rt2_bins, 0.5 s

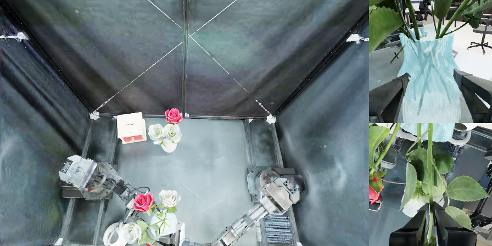R -255 95 282, 11 97 -20, -94 3 -35, 2. L -183 124 145, -59 -81 -2, -81 59 -1, 61. Camera -175 4 1149, 44 -1 -90, 2 -100 2

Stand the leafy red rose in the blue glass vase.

0 127 128 121 127 125 127 255 128 128 128 128 128 128 0
